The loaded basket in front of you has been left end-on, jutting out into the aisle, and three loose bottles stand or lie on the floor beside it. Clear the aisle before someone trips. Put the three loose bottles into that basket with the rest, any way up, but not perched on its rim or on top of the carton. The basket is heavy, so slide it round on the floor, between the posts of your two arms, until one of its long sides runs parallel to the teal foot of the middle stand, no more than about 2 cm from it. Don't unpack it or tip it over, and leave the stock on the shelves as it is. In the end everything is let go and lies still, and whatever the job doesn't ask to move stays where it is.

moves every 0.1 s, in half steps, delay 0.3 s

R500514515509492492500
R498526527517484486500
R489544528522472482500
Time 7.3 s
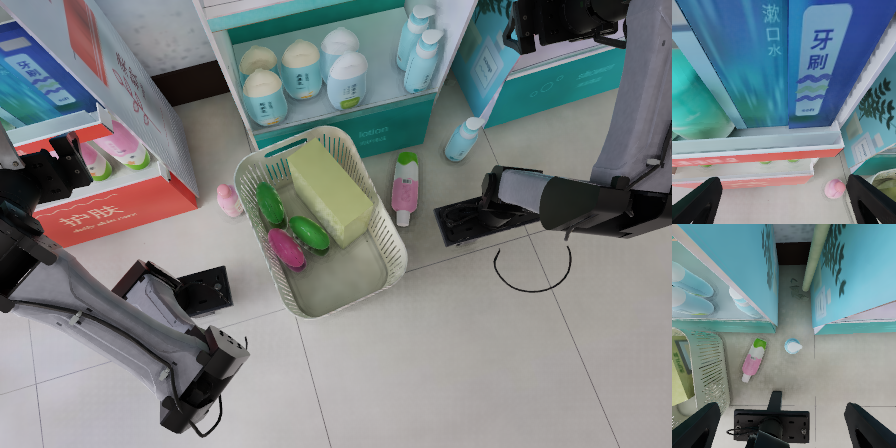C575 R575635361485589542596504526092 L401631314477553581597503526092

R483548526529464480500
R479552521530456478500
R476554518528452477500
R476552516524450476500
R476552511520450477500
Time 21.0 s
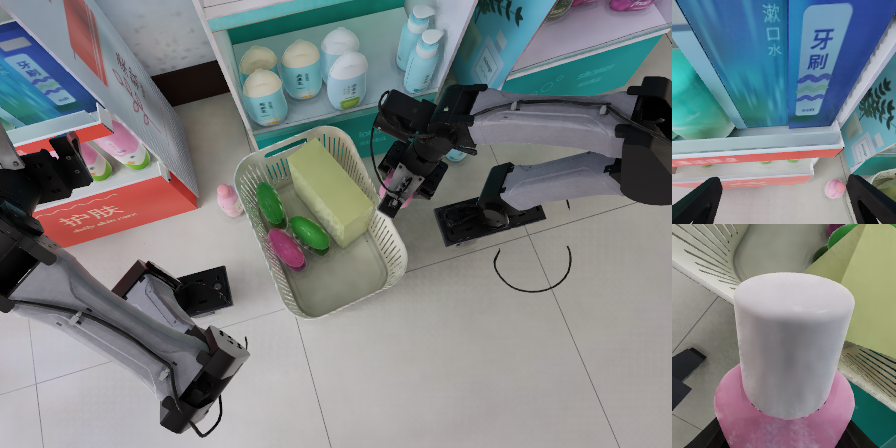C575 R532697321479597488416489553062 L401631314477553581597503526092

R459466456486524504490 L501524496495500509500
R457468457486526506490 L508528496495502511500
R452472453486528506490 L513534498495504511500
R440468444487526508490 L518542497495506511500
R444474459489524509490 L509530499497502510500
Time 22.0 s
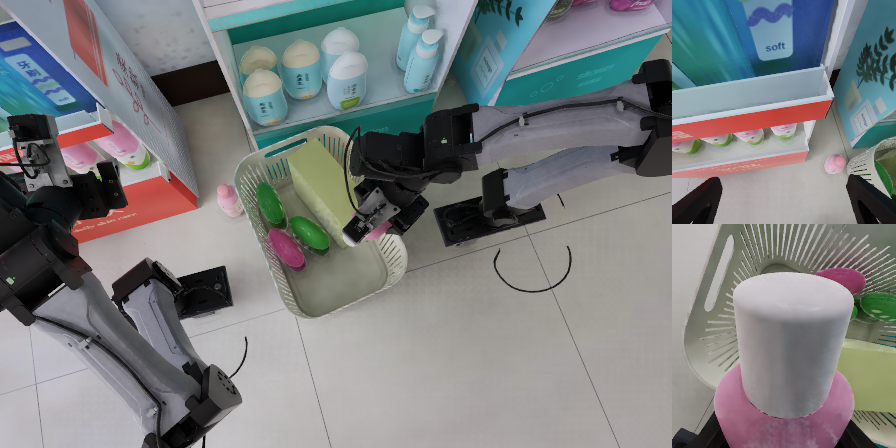C575 R518686301470593480430493571062 L408648312483563576598508516092

R416510461485528522490 L511534512500506508500
R407522448482528526490 L521548513498512508500
R421522459484522524490 L513532512500508506500
R422534469485524527490 L510532516503506505492
R416542474484524531490 L516536522505510506492
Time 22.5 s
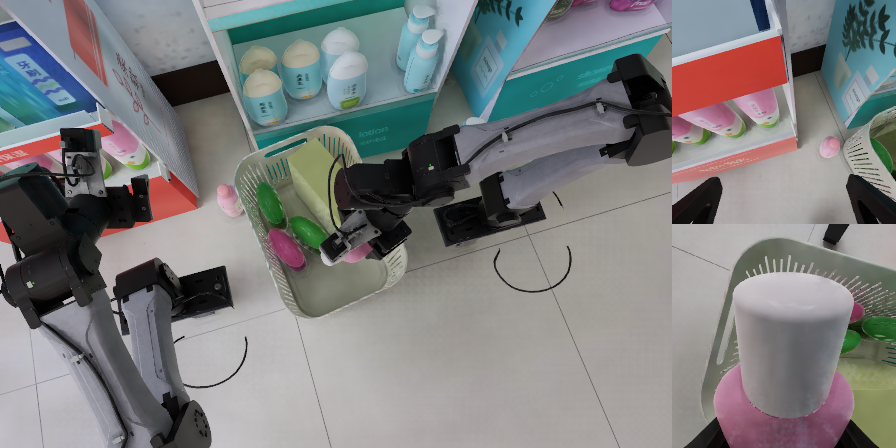C575 R509685290463590475439497579062 L415660312491568573599511503092

R405552470481524534490 L528548525501516504495
R419534479487518529490 L518528522503510505500
R415528484486516538490 L516526528503508503489
R411524485486516546490 L519536533501510503490
R406540485485516548490 L530556537495516503495
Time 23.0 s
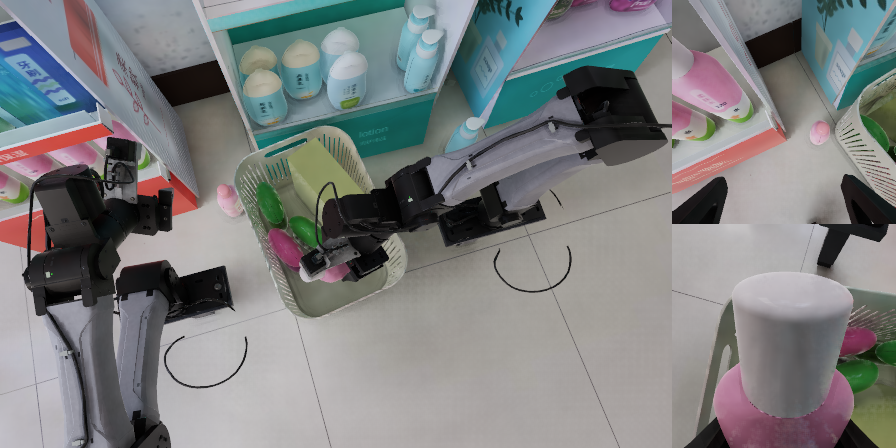C575 R500695282454584472448501586062 L421673312500573568599512488084

R426528489490514539490 L521540532497510501500
R439526495492514539490 L523534534499510502489
R448526500493514542490 L525536539501512503489
R458550506494514540490 L536554540497516501494
R476564509497514529490 L538564539496518501500
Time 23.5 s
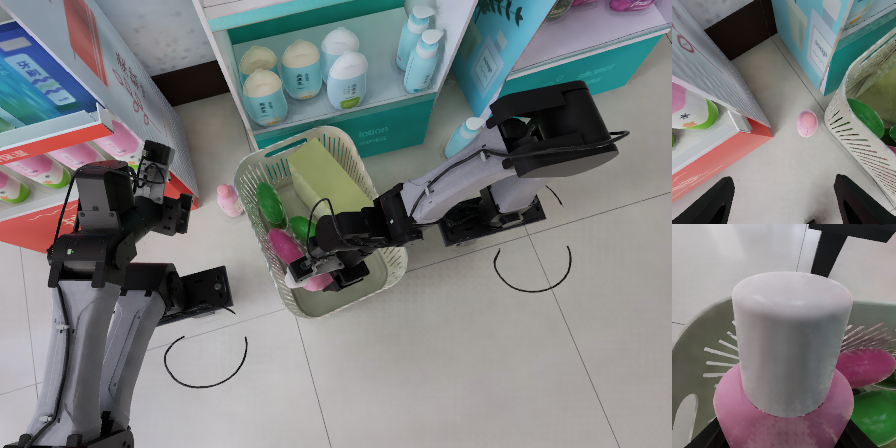C575 R491707279443577470454501589062 L427684315507579562596511475072

R481556507498512527490 L539560542498520499500
R479544502498512527490 L542554547501522496500
R474518502498510527490 L533528542508518496500
R466510502497508524490 L531528543511518493500
R458502501497508524490 L529528542511516493500
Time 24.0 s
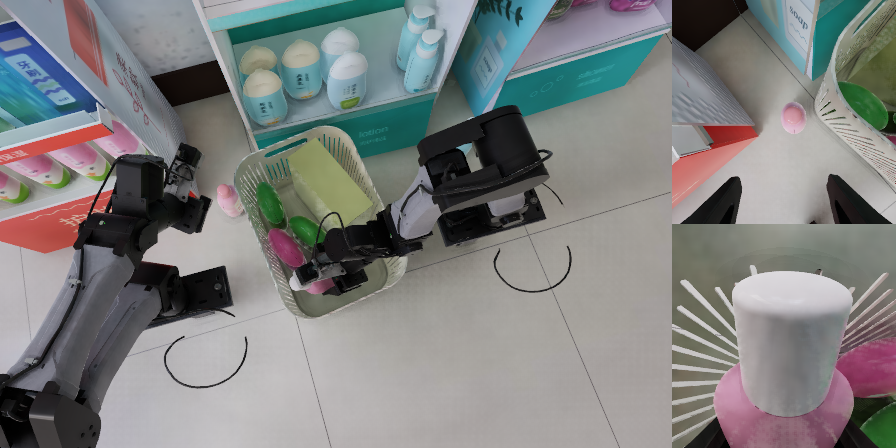C575 R492723279439574472458499591062 L433699318512585550592509462064

R454508498497506522490 L527534540509516492500
R454508498497506522490 L525534535504514493500
R463504499498504518490 L520522536509512492500
R473500500497504516490 L516510536513510492500
R481500500498502512490 L511508531513508493500
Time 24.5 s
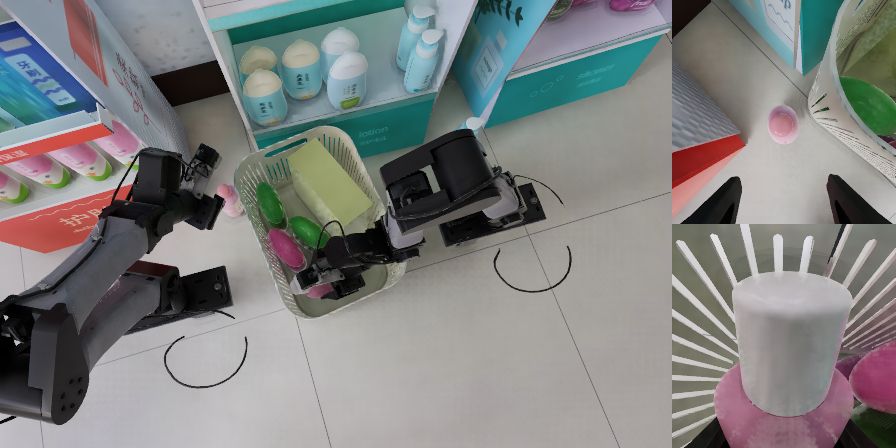C575 R490731278437572472458499591062 L436710321517588544589506455064

R484504499499502510490 L507508523510504495500
R485506500499502510490 L506506521508504496500
R487508500500502508490 L505508518506502495500
R492508500498502508490 L505510518504502495500
R490506499498502508490 L503508516504502495500
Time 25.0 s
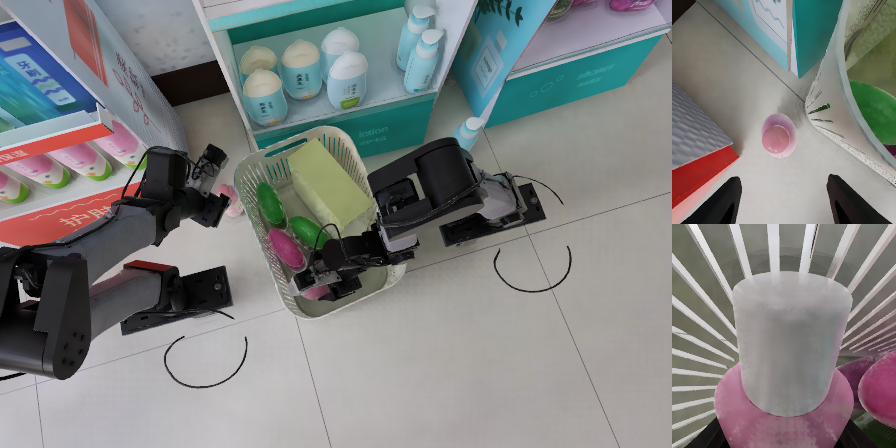C575 R489734278437573472459499591062 L438714324520587544587504452064

R488502498497500510490 L505504512506502495500
R488500498497500510490 L505498512506502495500
R490500499497500510490 L504498508505504497500
R490500499498500508490 L504498508
R490500499498500508490 L503498505
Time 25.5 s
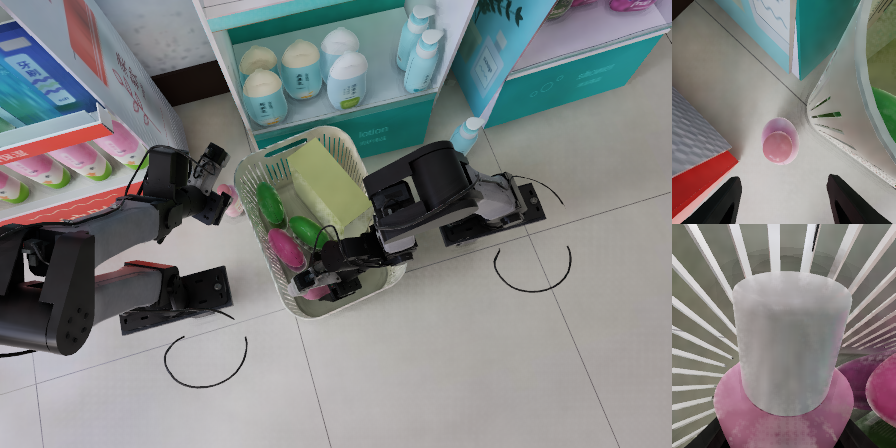C575 R489736278438573473459499591062 L438716325521587544587504452064

R490500499498500508490 L503498503
R492500500500500508490
R494500500500502508490
R495500503
R497500503
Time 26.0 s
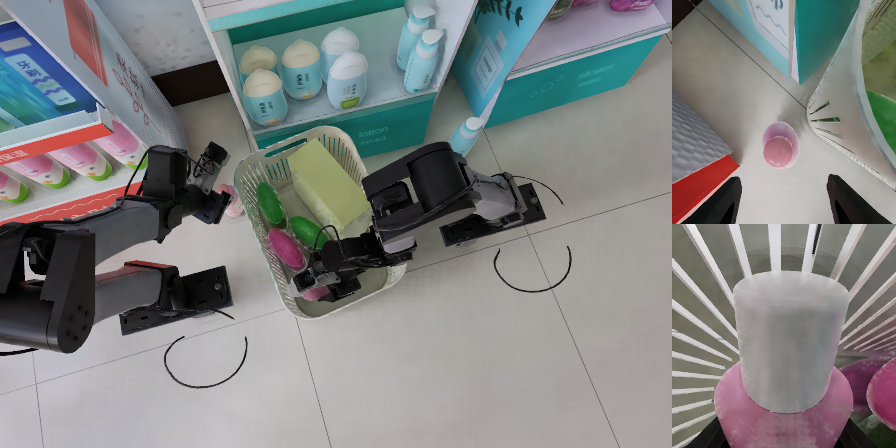C575 R489736278437572472458499591062 L439716326522586546587504451064

hold
R501500504
hold
R501500504
R501500504
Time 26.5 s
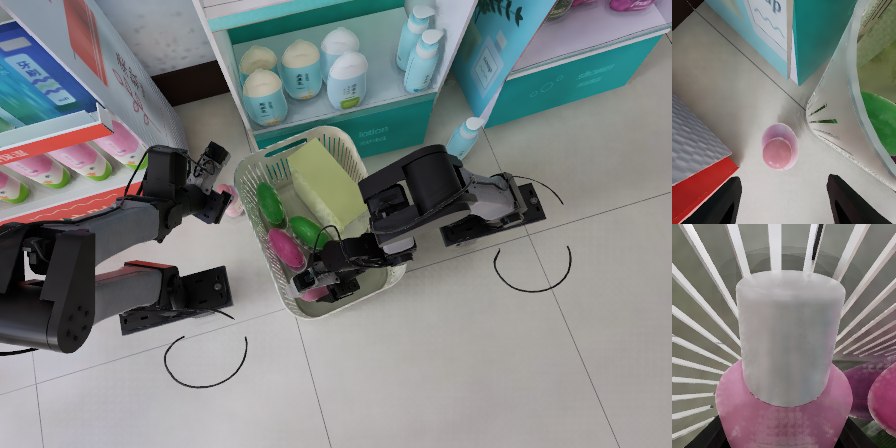C575 R488736277435571471458499591062 L439716326523586546587504450064

R501500504
R502500507503502499514 L505506518509502497500
R503500509504504499512 L511512539519506493500
R513510512506504494509 L510516547524506489500
R524522516508504488500 L512508556531506487500
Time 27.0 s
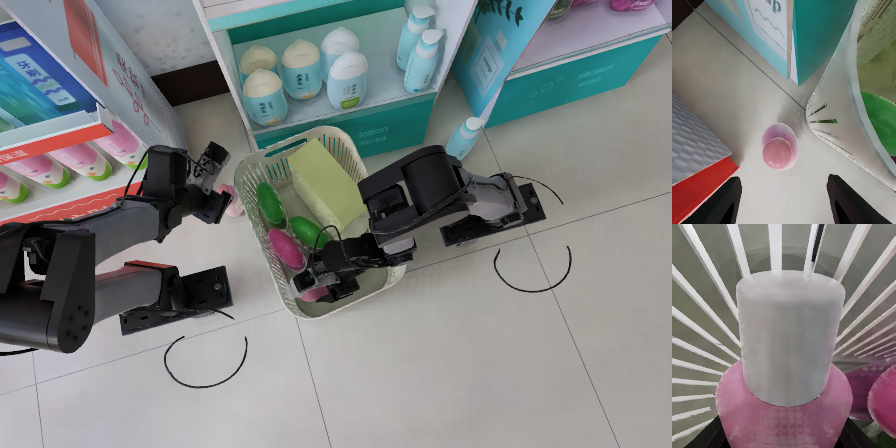C575 R488736277435570471458499591063 L439716327523586546587504450064

R550520522510502476500 L509510553526504491500
R577518528513500464500 L505516544518502495500
R580496525509496463500 L503516537513500498500
R563462513503492470500 L502514534511500499500
R528436511500492479500 L503506530509500499492
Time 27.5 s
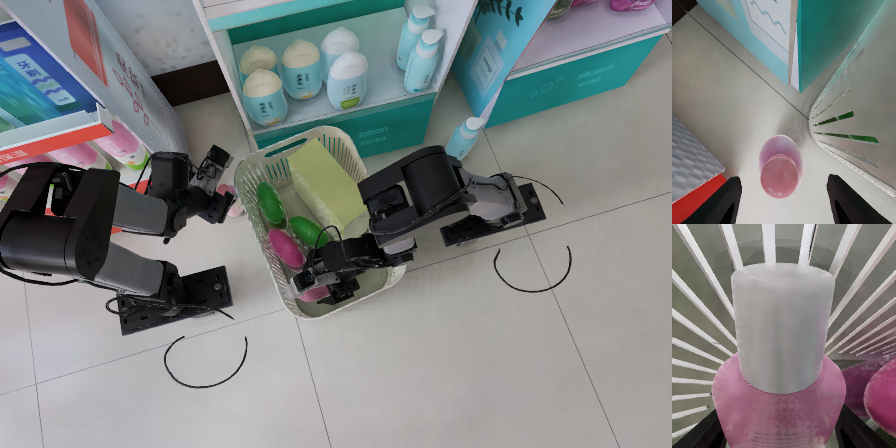C575 R489737278436572473459498591074 L439724330527583549586502449064

R515430511500490479500 L502500526507500498492
R519456514502492480500 L502494526509500499500
R523452520505492476500 L503494518507500498493
R532444525506492475500 L501498509503500499493
R532446527505492476500 L501500504
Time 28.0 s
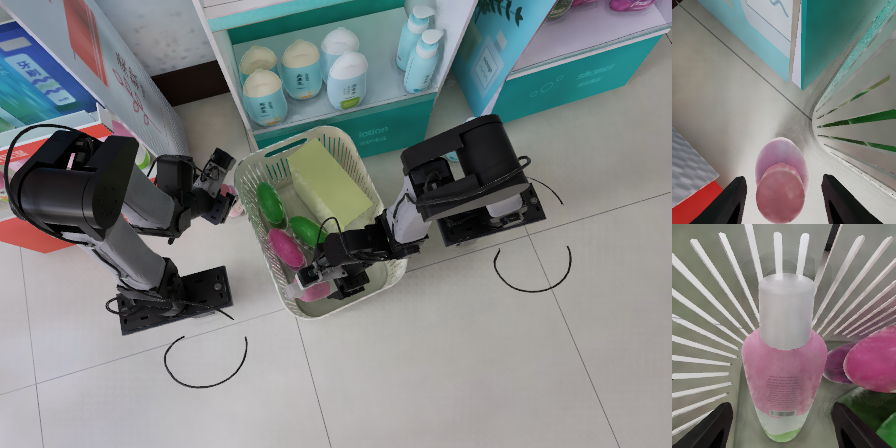C575 R493726280443578473458500591074 L439729330527583549586502449056

R530436537504494480500 L501500503501500498492
R540442546505496478500 L501500503501500498492
R537436562506502481500
R532432577506506487500 L501500503500500500473
R535436582507506490500 L501500503500500500473
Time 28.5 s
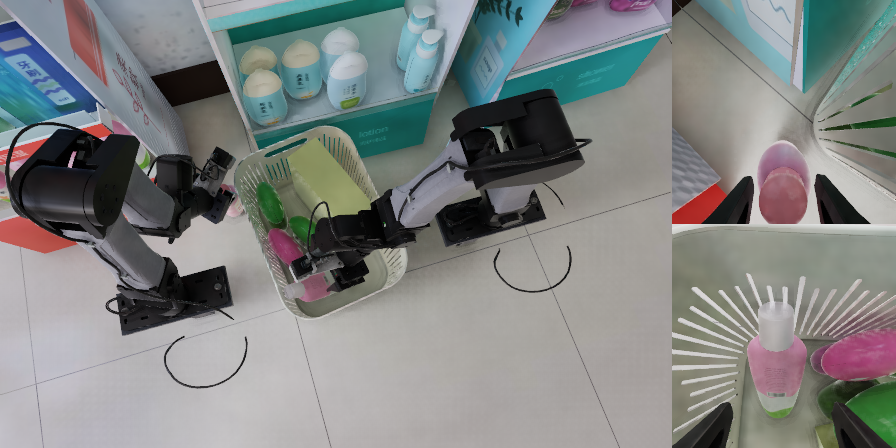C575 R494716283449582472456503590074 L439728331527582550586502449044

R551454577507506485500 L501500503500500500486
R568474570504504480500 L499502502498500499487
R578484566502504480500 L499502502498500499487
R583490564500504481500 L501500503500500500487
R590498566498506480500 L501492498494500500490
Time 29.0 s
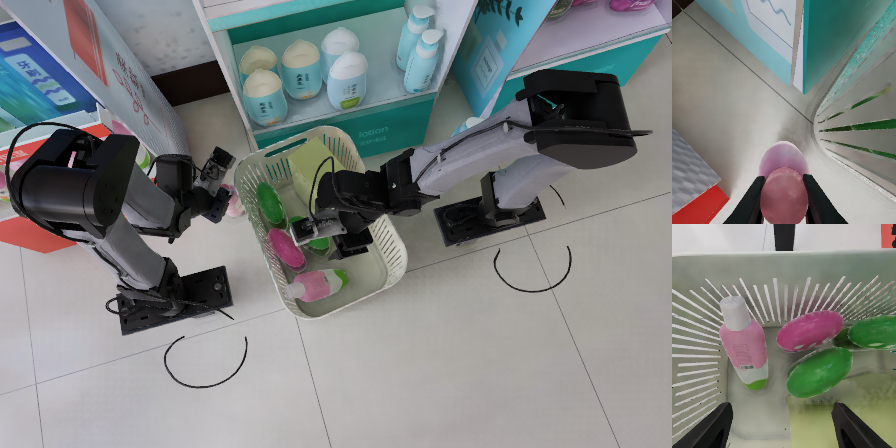C575 R496704298448583479464501593074 L439728331528582550586502449028

R597508564496506478500 L501484496489500501490
R587508550495502482500 L500480494485500500490
R582504545496502486500 L493468475481498507490
R582504545495502490500 L490456459477496514490
R580504540495502490500 L487454454478496516490
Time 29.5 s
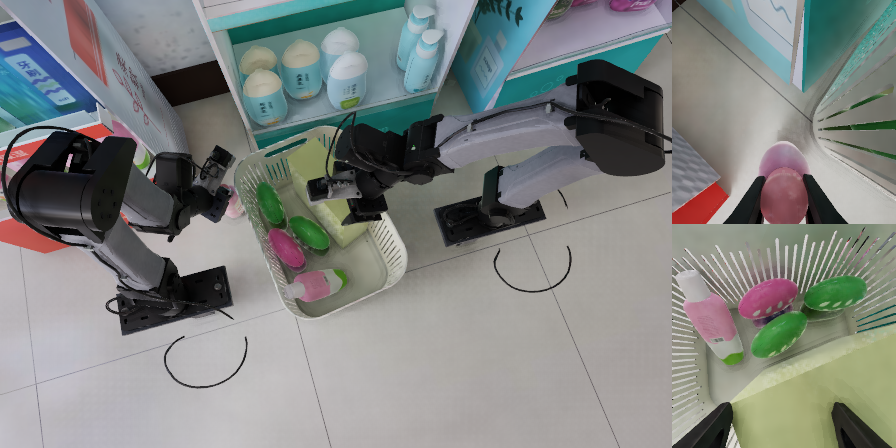C575 R503700314448584487475500597074 L439728331527584547586501449028

R577506535492502491500 L486446450479494519490
R575506528492500493500 L486442443478492518490
R578508531492502493500 L485430441479492519490
R563508507492498493500 L486448458485492514490
R560508504491498495500 L489444461487492515490
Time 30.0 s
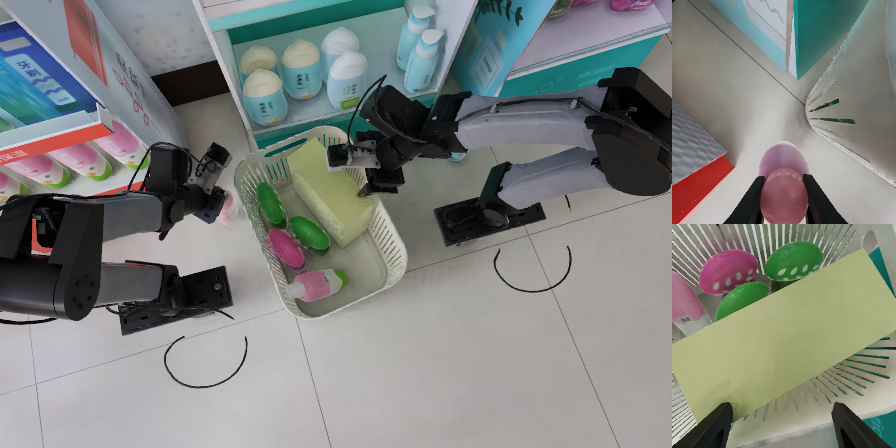C575 R512699329448585494485498599074 L438719325522589541586501449028

R563510505492498498500 L494438460489492515490
R573510521492504498500 L499416462495492515490
R558506503492500498500 L496428480501492511490
R558506497490498499500 L495430477501490511490
R564510497489500501500 L497430470499490510490
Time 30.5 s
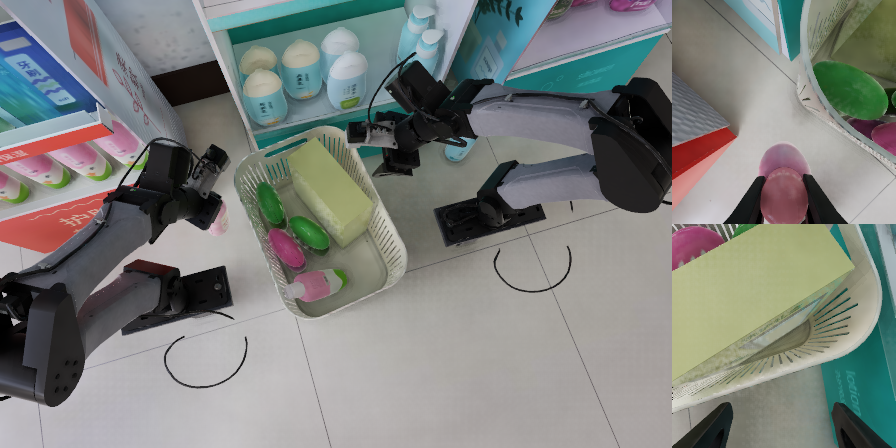C575 R521700339447585500493496600074 L439707318516592535586504449028

R575512507489506501500 L504414466501492511490
R581514502489508501500 L513402473506494506490
R581514494489506503500 L513402473506492506490
R572514485488502505500 L508418473505492506490
R571514482487502507500 L510430476505492506490
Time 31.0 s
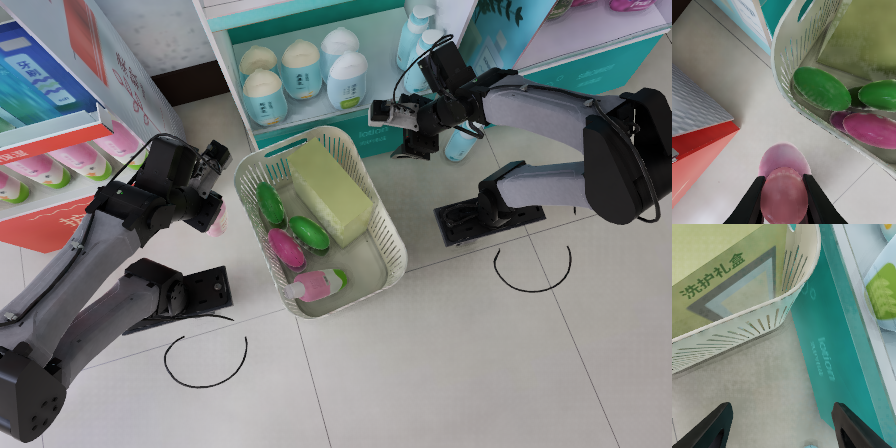C575 R531701350447584507504494600074 L443693314515592536585506448028

R571512482487502508500 L512436483505496504490
R567514481483502507500 L512442487508498502490
R563516478483502507500 L506464495506498502490
R557512484484502510500 L501488498504498501490
R562504496488506511500 L496504499501498503490
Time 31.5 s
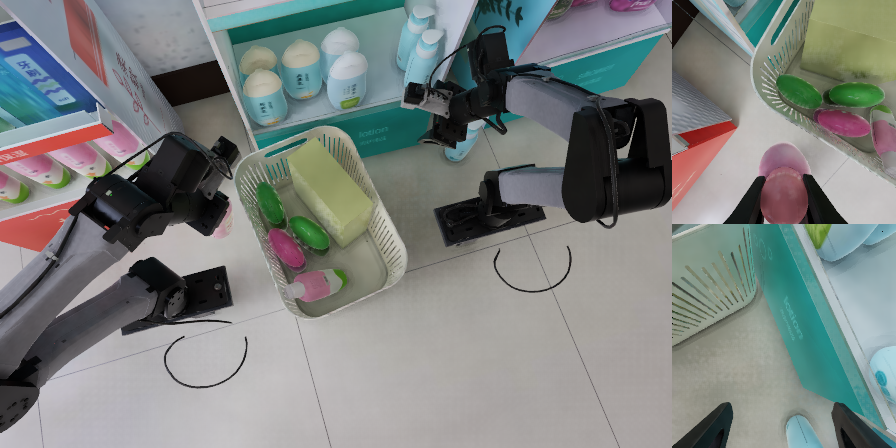C575 R548703359448584517518491598074 L449681310516592535583507445028

R534496492490500512500
R533498489490498512500
R532504485488498513500 L496498501
R541510483485504514500 L495498503
R523502480487500515500 L497498501
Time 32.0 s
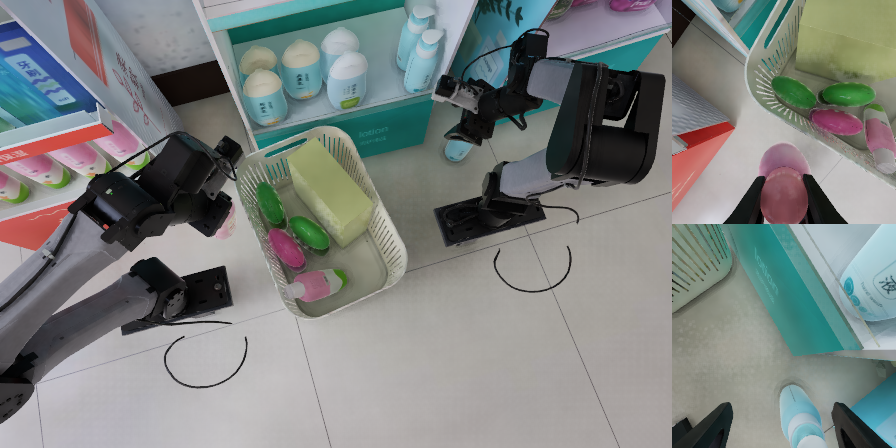C575 R562708363451585519527494596074 L450679309517592535582506444028

R509498484492496512500 L497496503
R504494489495496511500 L497494503
R504496493496498511500 L496494505
R506494495497500510500 L497496503
R503494497499500510500
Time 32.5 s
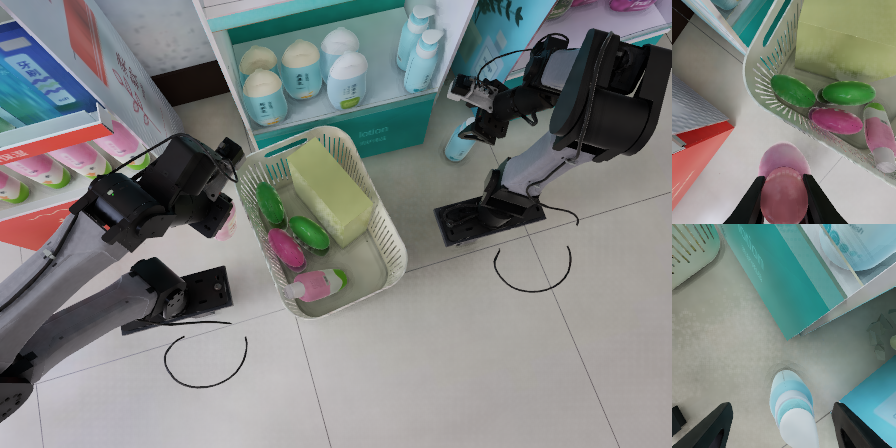C575 R571712365451585519530496595074 L450680308516592534582506444028

R501492496499500510500
R501492496497500510500
R499492496497500510500
R501492496497498510500
R497492491497498510500
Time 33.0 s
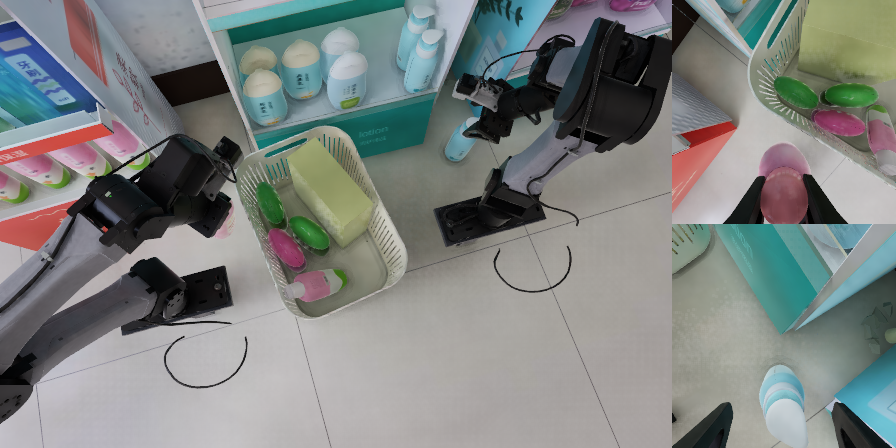C575 R574713367452585521532495595074 L450679309516592536583508445028

R494490486495498509500
R488488484495498511500
R487488481495498511500
R487488481495498511500
R487488481493498510500
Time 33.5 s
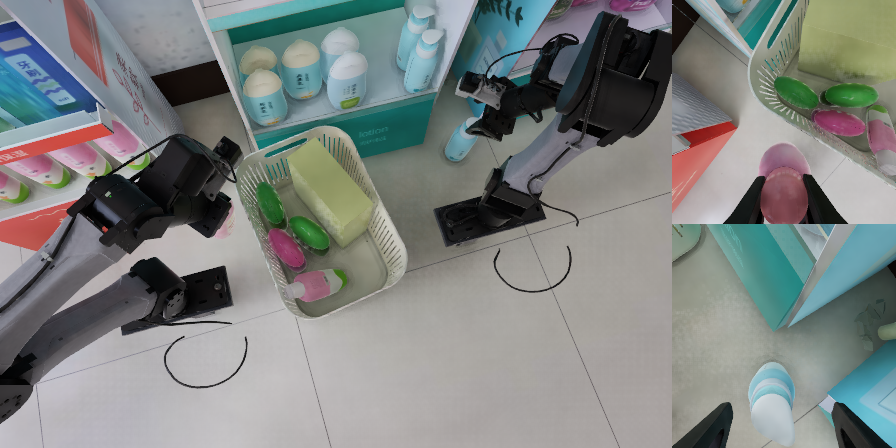C575 R576714369453585522532493595074 L450679309516592536583508445028

R485488481493500510500
R486488479493500510500
R486492479491500510500
R489492482491500508500
R492494487494500505500
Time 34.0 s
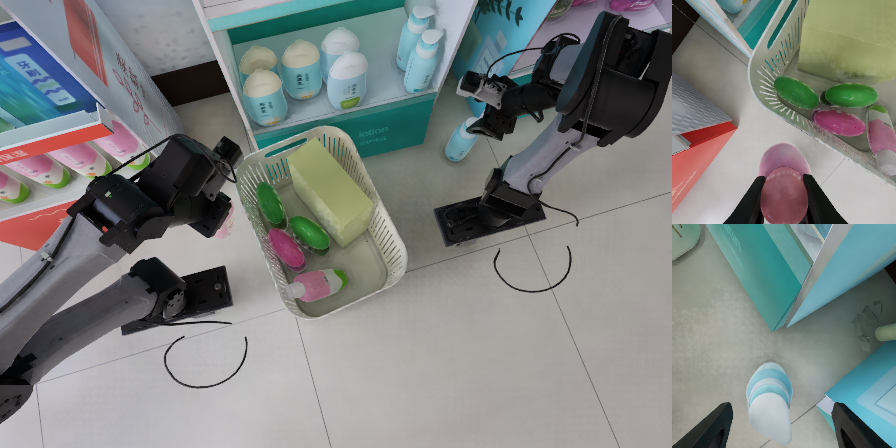C575 R576714370452585523531492595074 L450679309516592536583508445028

R496496492
R499496497
hold
hold
hold
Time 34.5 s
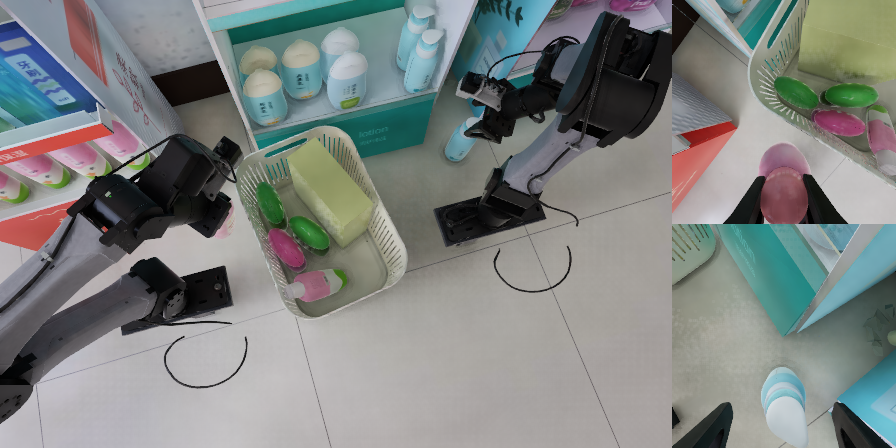C575 R575713367448583519532497595074 L450679309516592536583508445028

hold
R521514500497498495500 L502478488497490503490
R542524499495496490500 L503456476494480506490
R538544493492496491500 L525440474496478505490
R522564484490496493500 L540436479500478500490
R505574476489496495500 L548444481501478498490
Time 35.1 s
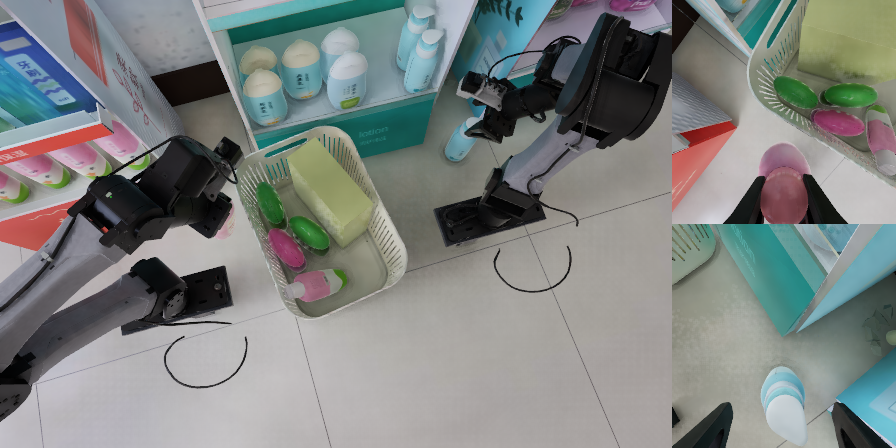C575 R576712367449583520532496595074 L451678308515592536583508445028

R499568483494498494500 L553466483501478498490
R493558487495500496500 L560480487501478498490
R490550493495500496500 L568492490501480496490
R491540495495500496500 L551490499504482495490
R488538490493500496500 L556496501507484490490
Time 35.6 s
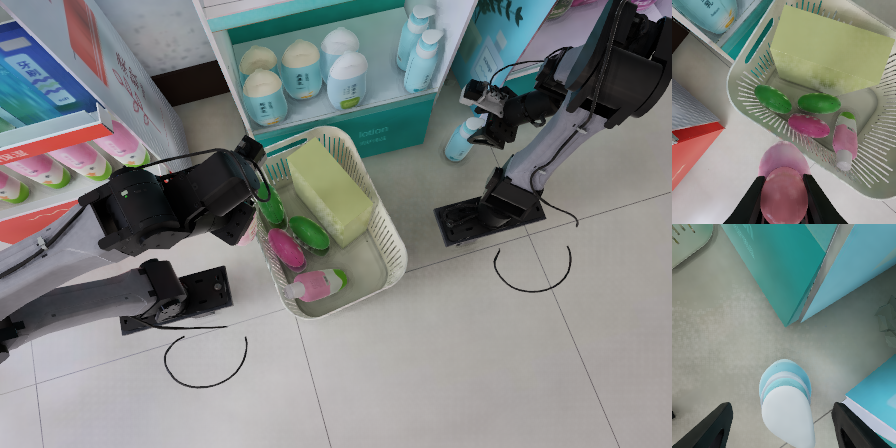C575 R578720366448584517531500595074 L463668303517592536585505448028

R487536488492502498500 L566504502510486488490
R486538483492502498500 L585512497510488487490
R489534482492502500500 L571510501510488488490
R491530482492500500495 L570514503510488487490
R493526483492500500495 L573520502511488485490
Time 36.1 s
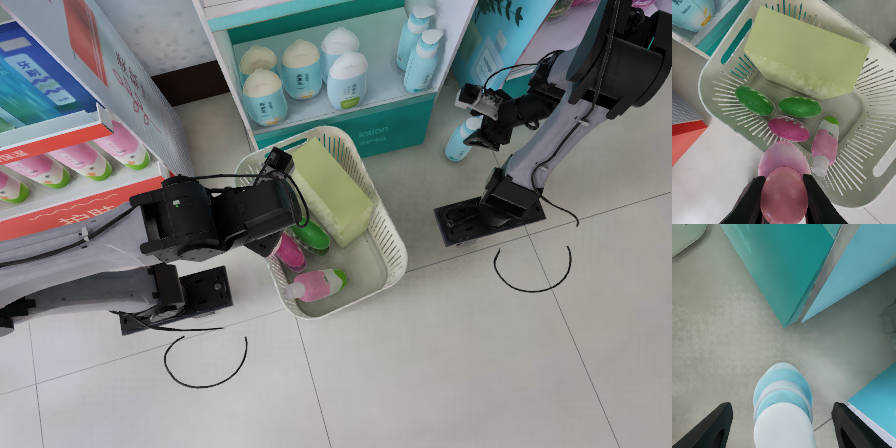C575 R577724367449584517531500595074 L475670299516592537587504451028

R491526482490500499500 L581532496510490487490
R493524483492500498500 L566530497510492488490
R498520493494500498492 L563536499510492488490
R504516501499502497492 L565540499512494489490
R508512509501502498500 L573552495512496489490
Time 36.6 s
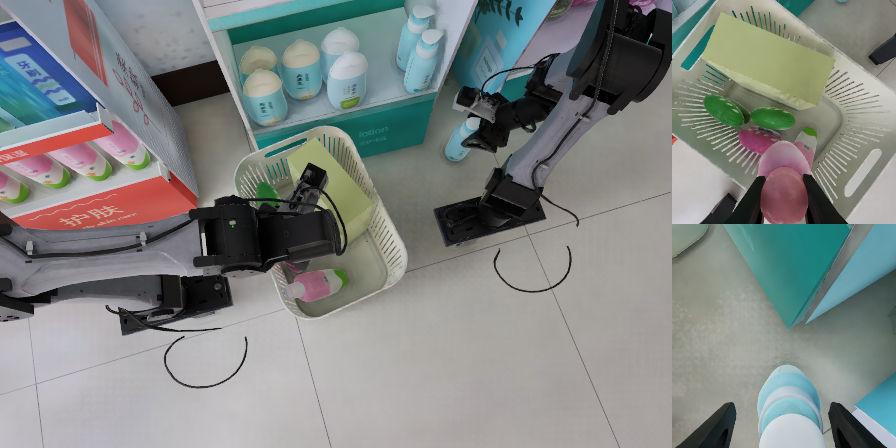C575 R576725366448584515530501595069 L489676295521590539588500453028

R509512511 L559546498511496491490
R507512511503500499493 L565536501512494487490
R505514506501500498493 L574528504513492485490
R503514499 L589530505516492484490
R503514499 L573518506513492485490
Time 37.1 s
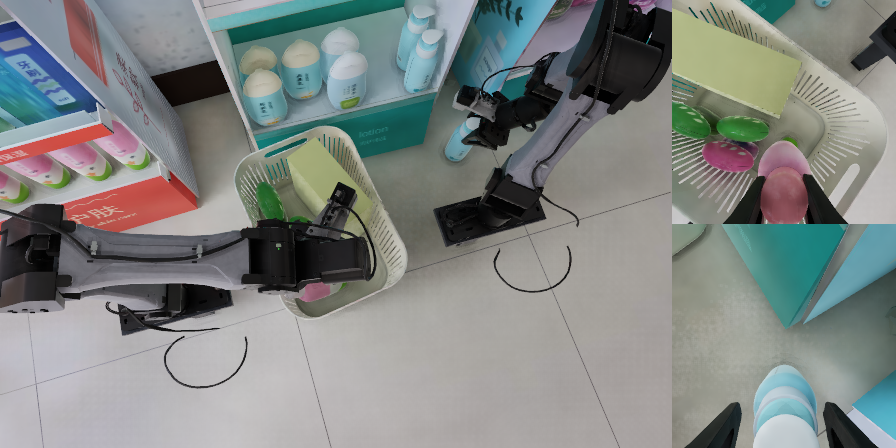C575 R576725367448584516530500595060 L500684292526587541588496452028

R503516499498500499472 L574518517514492483490
R503516499498500499472 L573526529516492484490
R502512501500500500486 L575540534518492489490
R503512499499500497488 L560556544517490493490
R503512499499500497488 L551556552518490495490
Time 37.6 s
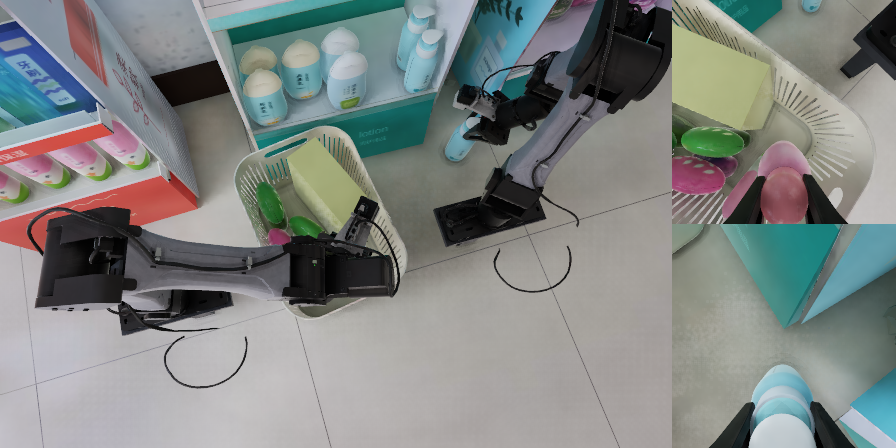C575 R576725367448584516531500595040 L511692291529585545588495453028

R503512499499500497488 L544556560518492495490
R503512499 L533536556518492497490
R494500492496498499490 L516542549515494500490
R488486484491498501490 L504550541514496502490
R482474476489498503490 L494568538513496506490
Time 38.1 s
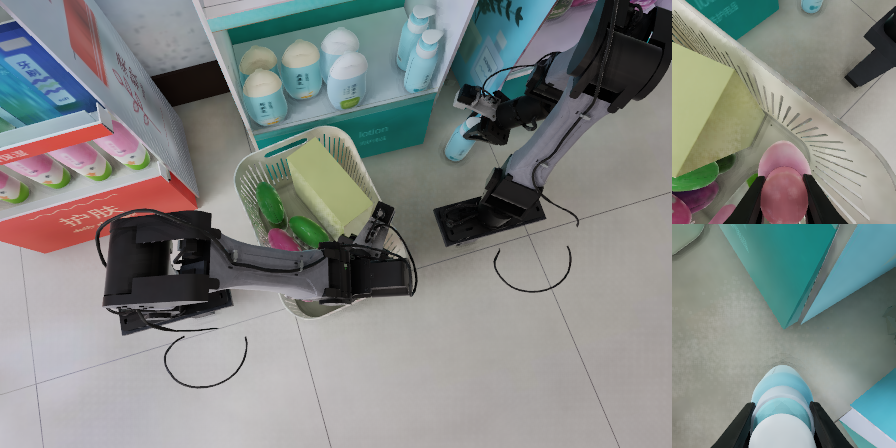C575 R576725367448584517531500595040 L519706295527583549590497456028

R482474476489498503490 L487560534512496508490
R473462466490492505490 L481554528512496510490
R468458461492488506490 L485540522510496507490
R466454456494484506490 L490538520509496505490
R464458455494484506490 L486538519508496507490
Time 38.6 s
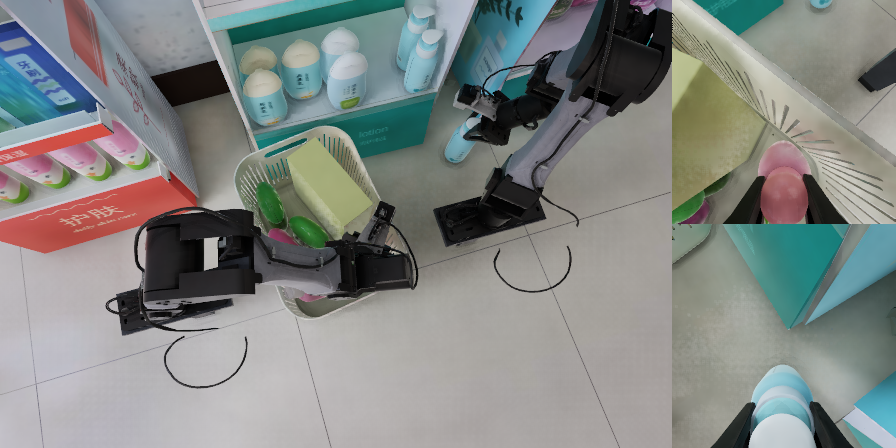C575 R576724366448584514530502595040 L520716298526582551590499457028

R464466453493484508490 L481536519508496507490
R468476454491488510490 L479530519508496507490
R472476462494488506490 L483528516508498507490
R475474471498488506490 L486530512506498508490
R478472476501488503490 L488530511506498508490
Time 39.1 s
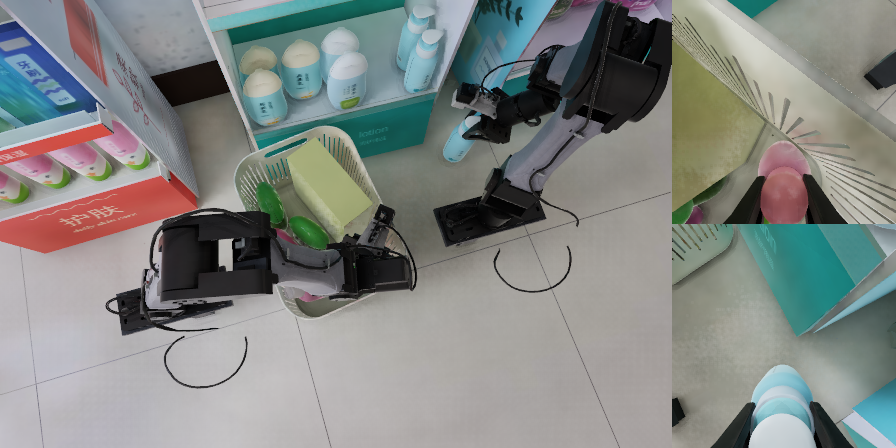C575 R573717363446584511524502597040 L520720299526582552590499457028

R481472479502488501490 L489532507504498508490
R481472479502488501490 L492530506504498508490
R483476480499488502490 L496524507503498505490
R485482481497492501490 L496518507
R487488481495494503490 L500514508
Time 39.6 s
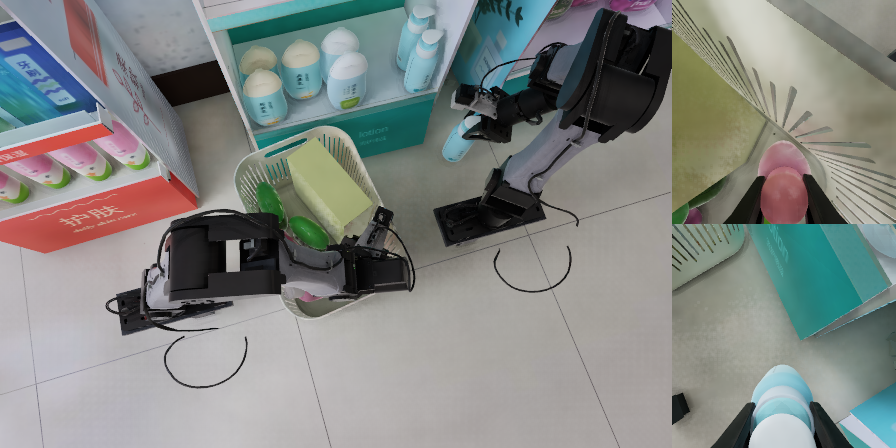C575 R572714362446584511519500598040 L520723298525582552590500457028

R488488486497494501490 L500512508
R490490486 L499512510
R489490488 L497512510
R491492489 L497512510
R495494490 L498510506
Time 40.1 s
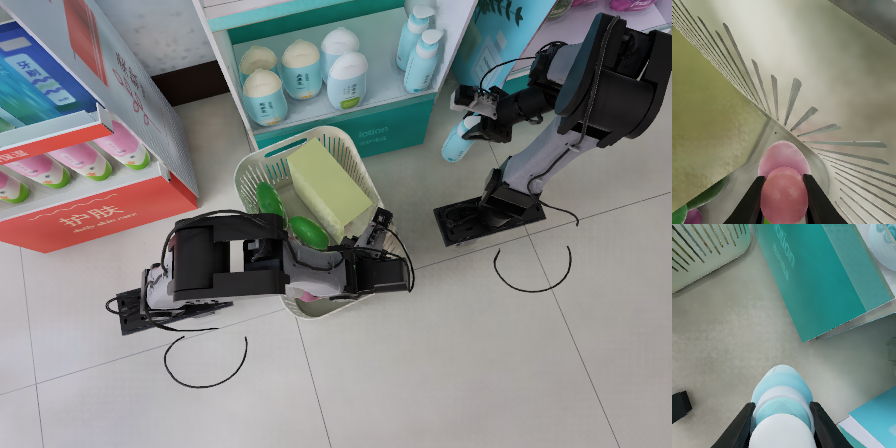C575 R571713361446584509516499599040 L519725298524582552590501457028

R496498492 L500504506
R497500495 L505498506
L505496506
L501496504
L497498503
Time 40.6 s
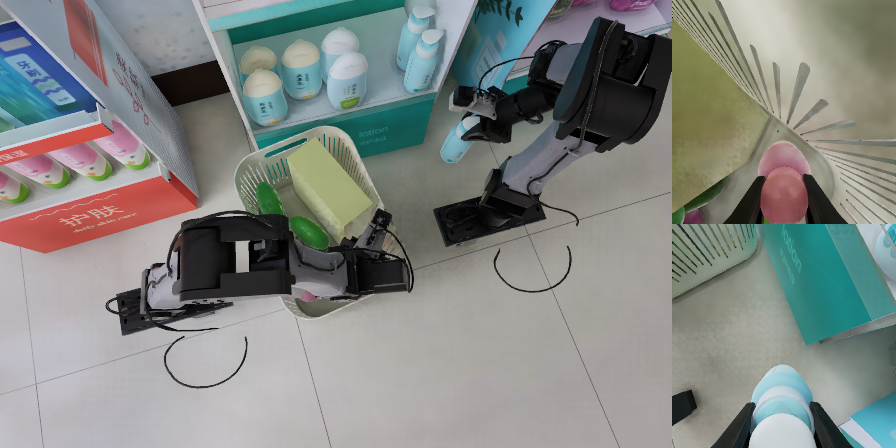C575 R570711360446583508514500599040 L519727298523583552590502457028

L497500503
L497500503
hold
hold
hold
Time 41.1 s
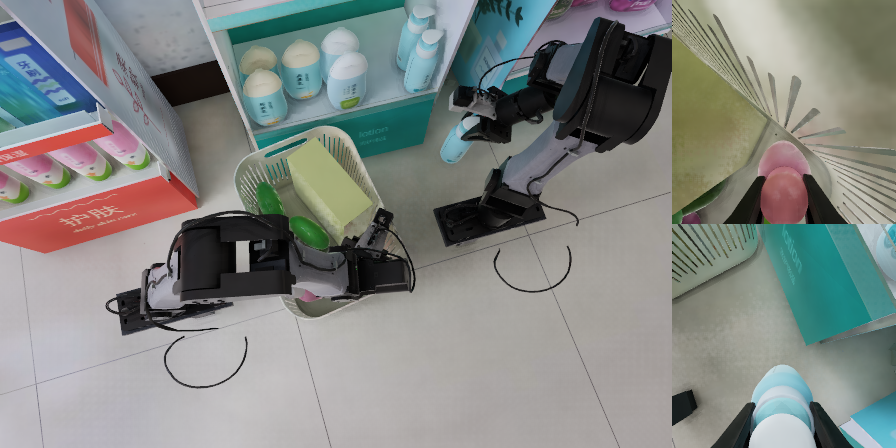C575 R570711360445583508514500599040 L520726299523582553590502457028

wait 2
L495500503501500503514
L494498506501500503512
L487506502500500506509
L480516496495502509500
L462498482493502517500
L444480470491502522500
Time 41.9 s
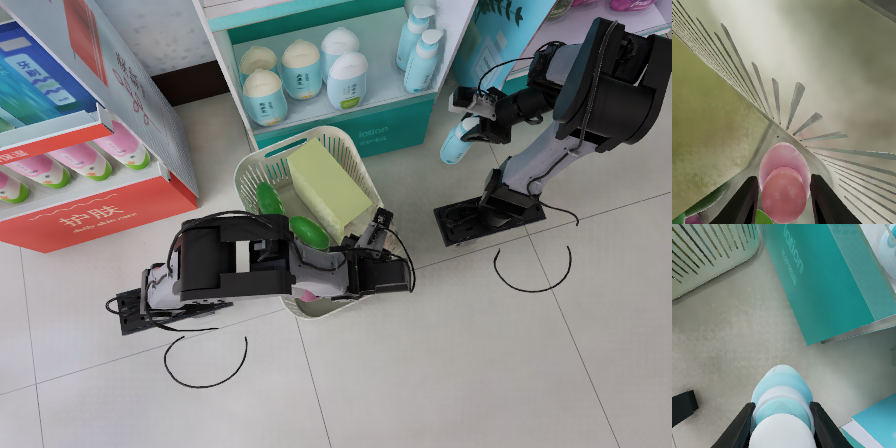C575 R570711359445583507514500599040 L519726300523581554590503458039

L440456456486512525500
L443430447482522524500
L453446448483522522500
L451452443483534526500
L443460440484544533500
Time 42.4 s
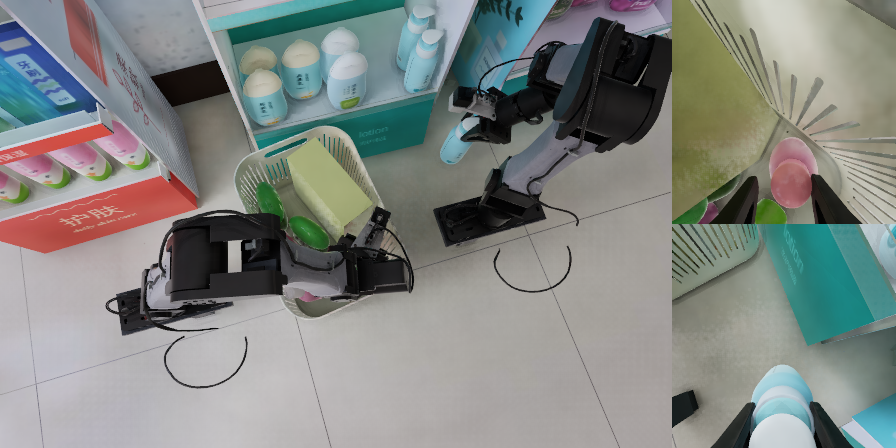C575 R570711359445583507514500599040 L517721299520582554590506457039

L448470446485540529500
L447466450485544527500
L441474454487550529500
L428480461486556531500
L427478471486560531500
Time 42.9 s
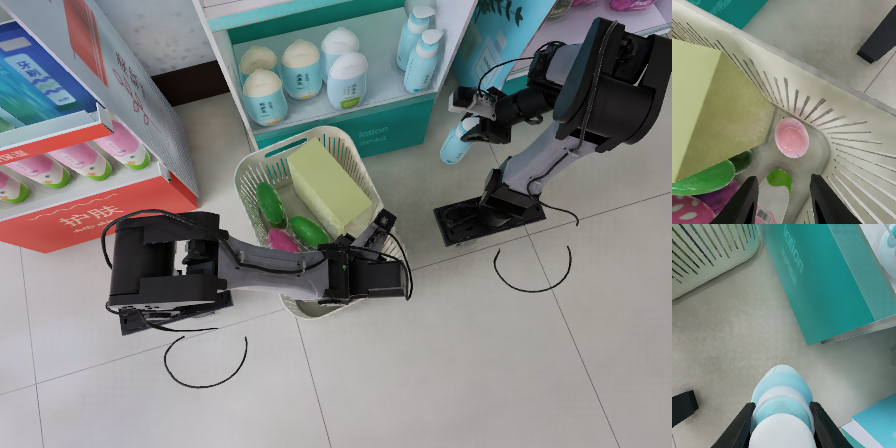C575 R570711359445583507514500599040 L515708293524585548582509443039

R486482483497490503490 L430486476487558529500
R470464461492480506490 L431494480487556529500
R465458451489478509490 L435504480487548527500
R458446441486474510490 L436506478485548527500
R455438438488472513490 L438504478486548525500
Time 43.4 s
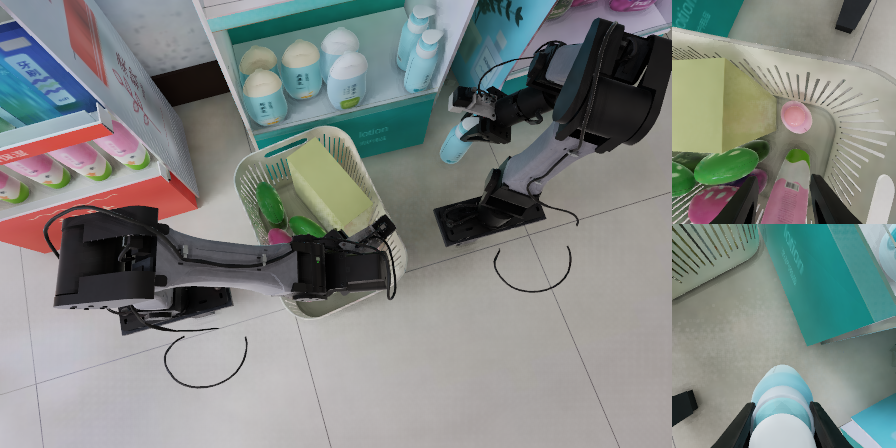C575 R569711359445583507512500599040 L508700291528588539561515423039

R454434440490470513490 L438504478485546522500
R453428441490468512490 L437504480485548522500
R450424440490468513490 L435506480485548522500
R453428443490470512490 L438506478485546521500
R454426440490472513490 L436506476485548521500
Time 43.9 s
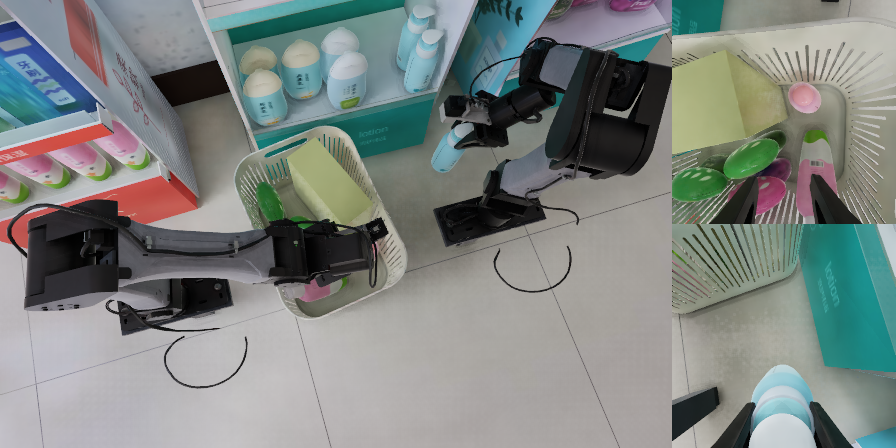C575 R562702350444582495494502600040 L502698293528590532540520411039

R455424438488472513490 L436506476483550520500
R457428443488474511490 L441508475483546520500
R456424440488474511490 L439508475483548520500
R456422438488474511490 L437506474483550520500
R461428444486480510490 L439506473482546517500
